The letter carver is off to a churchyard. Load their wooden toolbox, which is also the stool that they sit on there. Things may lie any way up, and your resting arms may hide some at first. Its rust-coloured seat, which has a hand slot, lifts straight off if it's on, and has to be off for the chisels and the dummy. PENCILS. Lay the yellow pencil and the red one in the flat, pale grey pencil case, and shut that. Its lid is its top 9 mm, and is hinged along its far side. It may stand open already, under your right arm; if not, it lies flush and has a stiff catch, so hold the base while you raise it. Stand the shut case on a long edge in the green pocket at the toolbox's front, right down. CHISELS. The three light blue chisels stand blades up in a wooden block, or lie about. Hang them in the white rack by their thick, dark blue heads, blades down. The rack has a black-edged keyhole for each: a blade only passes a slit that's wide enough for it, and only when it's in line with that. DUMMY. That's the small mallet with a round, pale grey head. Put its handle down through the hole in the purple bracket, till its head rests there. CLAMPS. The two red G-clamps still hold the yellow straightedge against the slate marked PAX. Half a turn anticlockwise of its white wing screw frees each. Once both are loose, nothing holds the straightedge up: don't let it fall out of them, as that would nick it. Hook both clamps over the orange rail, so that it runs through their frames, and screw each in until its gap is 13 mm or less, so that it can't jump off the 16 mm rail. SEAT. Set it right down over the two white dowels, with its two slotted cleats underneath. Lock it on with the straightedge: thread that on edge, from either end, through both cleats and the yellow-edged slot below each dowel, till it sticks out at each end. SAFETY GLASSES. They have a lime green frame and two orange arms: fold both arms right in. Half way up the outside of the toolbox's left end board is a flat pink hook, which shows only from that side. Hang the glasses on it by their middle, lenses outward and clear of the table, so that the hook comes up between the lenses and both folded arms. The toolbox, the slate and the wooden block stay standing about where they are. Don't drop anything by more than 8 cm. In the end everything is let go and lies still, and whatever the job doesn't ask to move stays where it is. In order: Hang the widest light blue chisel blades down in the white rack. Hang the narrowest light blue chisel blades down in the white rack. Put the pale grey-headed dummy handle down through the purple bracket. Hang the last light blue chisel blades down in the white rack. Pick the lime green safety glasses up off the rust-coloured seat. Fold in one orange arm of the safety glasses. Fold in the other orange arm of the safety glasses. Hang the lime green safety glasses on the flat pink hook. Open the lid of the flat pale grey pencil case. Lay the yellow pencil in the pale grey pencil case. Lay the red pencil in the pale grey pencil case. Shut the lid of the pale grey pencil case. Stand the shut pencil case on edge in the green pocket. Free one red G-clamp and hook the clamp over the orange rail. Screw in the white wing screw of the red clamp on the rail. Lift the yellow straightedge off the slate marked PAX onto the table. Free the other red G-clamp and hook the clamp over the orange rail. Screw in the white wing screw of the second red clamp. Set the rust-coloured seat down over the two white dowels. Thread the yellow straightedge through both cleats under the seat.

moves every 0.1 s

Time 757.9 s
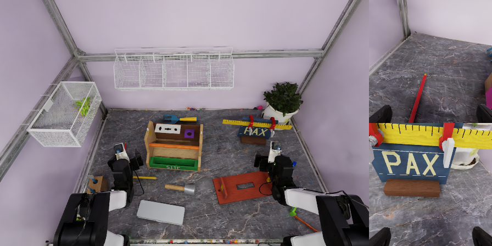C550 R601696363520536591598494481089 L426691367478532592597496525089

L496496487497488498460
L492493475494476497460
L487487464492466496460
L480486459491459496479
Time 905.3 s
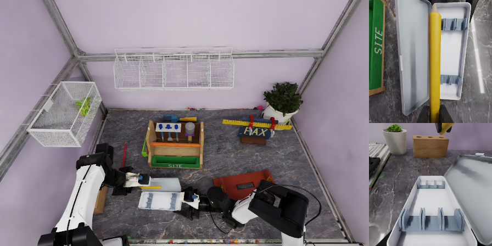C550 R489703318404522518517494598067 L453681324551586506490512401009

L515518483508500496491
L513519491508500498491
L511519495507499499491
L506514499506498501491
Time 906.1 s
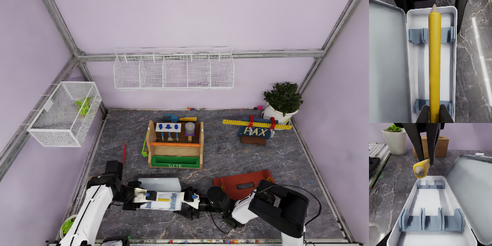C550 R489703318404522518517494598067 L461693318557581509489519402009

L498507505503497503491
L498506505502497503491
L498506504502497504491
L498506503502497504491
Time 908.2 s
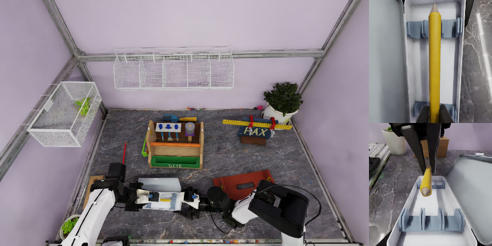C550 R489703318404522518517494598067 L461696319555583512491521403009

hold
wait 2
L502505500
L503509501
L503512502
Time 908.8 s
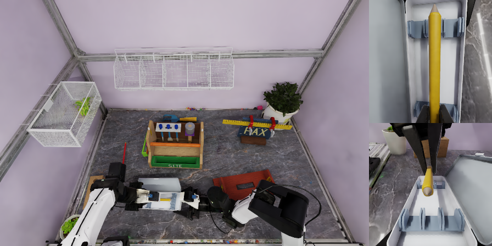C550 R489703318404522518517494598067 L461696320555583513491521403009

L502512501
L503513499
L503514498
L504515498
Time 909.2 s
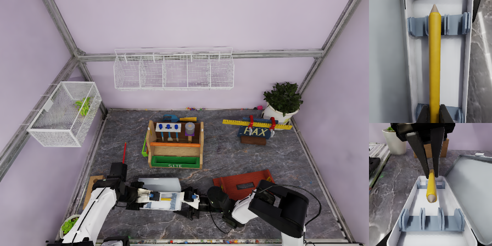C550 R489703318404522518517494598067 L462699321555583513490522403009

L503516498
L503514498
L502511498
L502508497
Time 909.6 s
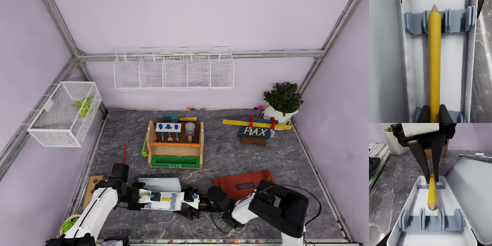C550 R489703318404522518517494598067 L462701321555582513490522403009

L501507497
L501507495
L501507495
L501506495
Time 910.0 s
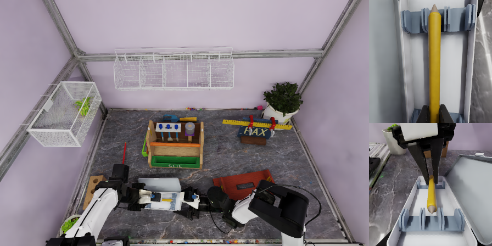C550 R489703318404522518517494598067 L462702320555582512490521403009

L501504498
hold
hold
hold
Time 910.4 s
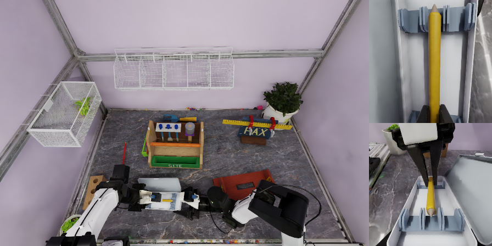C550 R489703318404522518517494598067 L463702320555582512491520403009

hold
hold
L500500499499500501514
L500500499499500501511
L500500499499500500509
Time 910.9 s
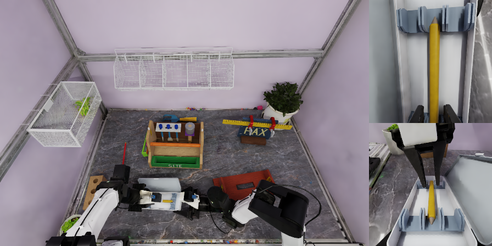C550 R489703318404522518517494598067 L463703320555583512491520402020

hold
hold
hold
L492481500
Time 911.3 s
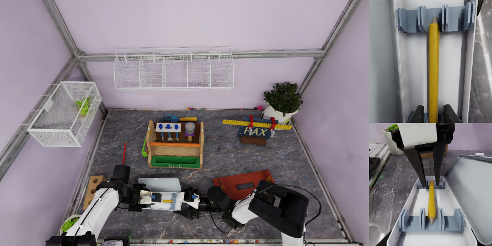C550 R489703318404522518517494598067 L463703320555583511491519402020

L485462500
L478443503501498501500
L475434502501497502500
L471449505493485505500
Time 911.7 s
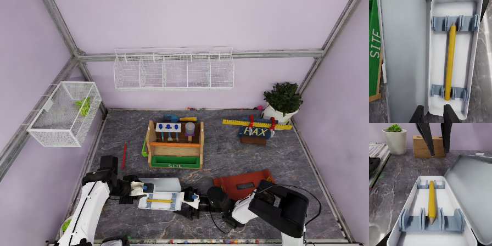C550 R489703318404522518517494598067 L455686325552583517497522403020

L467466510486473508500
L465482517481463511500
L462489525479457513500
L459492532480453513500
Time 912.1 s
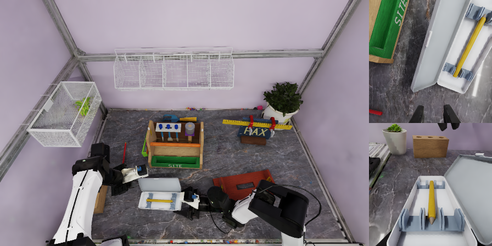C550 R489703318404522518517494598067 L444680331538591517527507404020

L458494537482450514500
L459497540485448513500
L461499543487447513500
L463503547489446512500
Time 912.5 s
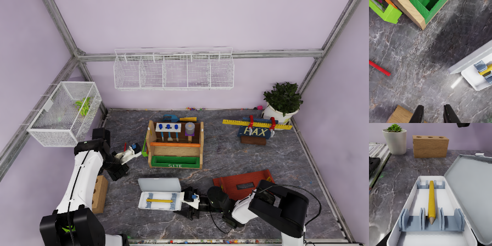C550 R489703318404522518517494598067 L433680343518598513568497427020

L465506552492446512500
L466510556493445512500
L467512559495445512500
L469519562495451513500
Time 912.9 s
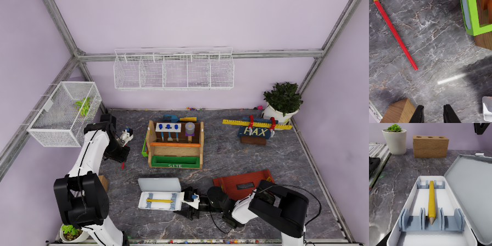C550 R489703318404522518517494598067 L424685360502600507595501469020

L472525560495456514500
L477533551494466513500
L480538543494473512500
L483530524496482509500
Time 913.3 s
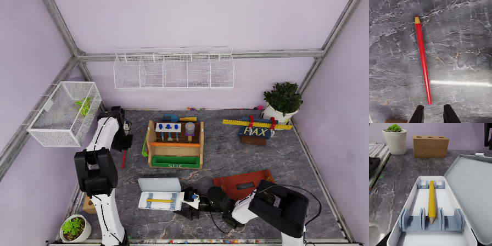C550 R489703318404522518517494598067 L419698377491600499600509500020

L485520511499488507500
L490506502501494505500
L492500502502497504500
L494499502501498503500
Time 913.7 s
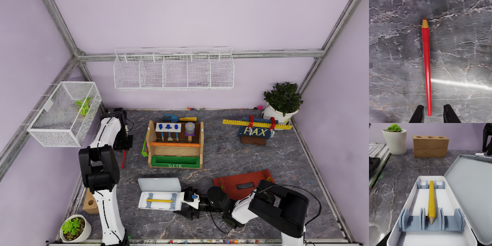C550 R489703318404522518517494598067 L418702377489599496599511506020

L494498502501499503500
L494498502502499503500
L494498502501499503500
L495498502501499503500
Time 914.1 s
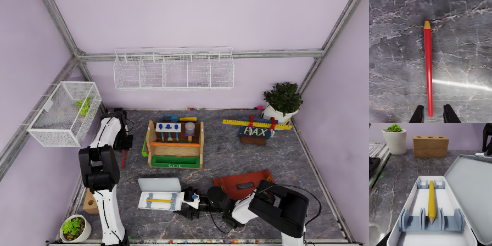C550 R489703318404522518517494598067 L418701377488599496599512506020

L496498501
L497498502
L499499502
L499499502
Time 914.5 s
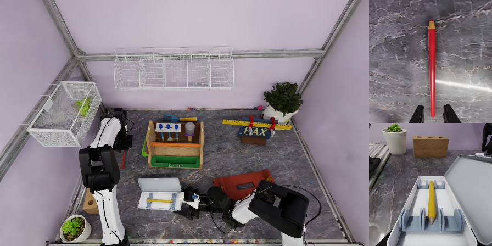C550 R489703318404522518517494598067 L417701378486599496599514507020

L500499502
hold
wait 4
L498508501
L497515500
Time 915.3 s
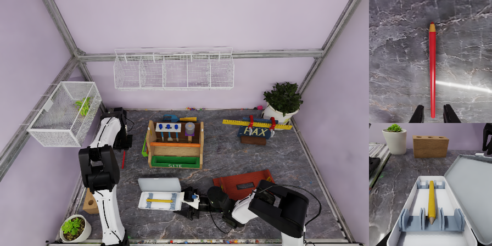C550 R489703318404522518517494598067 L417701378486599498599514507020

L496521499
L497520496
L498520496
L498519497
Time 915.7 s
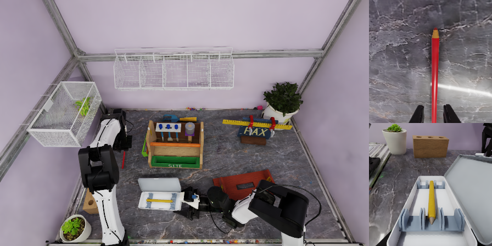C550 R489703318404522518517494598067 L416704379486599500599514508020

L499522495
L498523494497501499500
L498523493497501499500
L498523493497501499500
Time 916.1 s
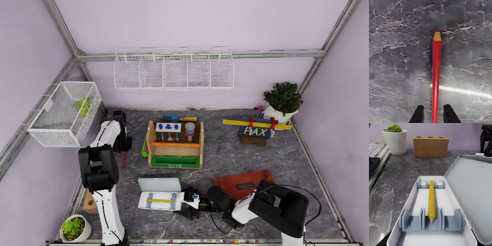C550 R489703318404522518517494598067 L415707379486599501599514509020

L499522494497501499500
L500518494497502499500
L501516494496502499500
L501515493496502499500
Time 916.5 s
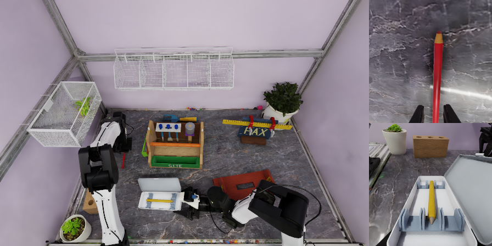C550 R489702318404522518517494598067 L415708379485599501599514509020

L501514493496501499500
L501513493496502499500
L501513492496501499500
L501512493496501499500
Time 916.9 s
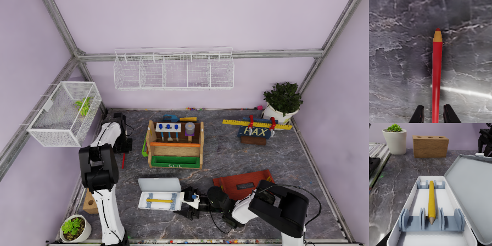C550 R489702318404522518517494598067 L415710379486599500599514509020

L501508495497501499500
L501503498
hold
hold
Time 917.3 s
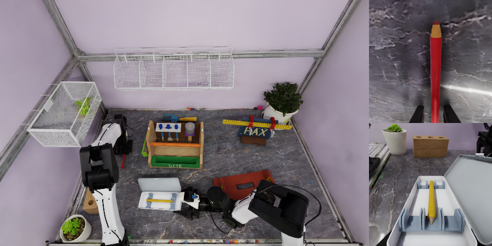C550 R489702318404522518517494598067 L415712378486599498599514507020

L501499500500500500480
L501499500500500500480
L501499500500500500493
L501499500500500500493
L501499500500500500493
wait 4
L504477497500502499493
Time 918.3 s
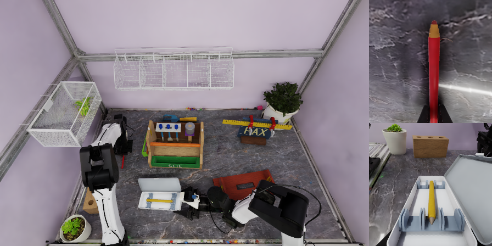C550 R489702318404522518517494598067 L415712378486599497599514507007

L508455494501504498493
L512439482504511494493
L513426473509517491493
L518426461511525489493
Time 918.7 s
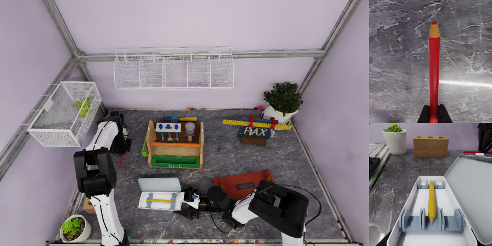C550 R489702318404522518517494598067 L417698372491600500600509498007

L521435454510530488493
L525454449509537488493
L529466446508543489493
L534474445509549491493
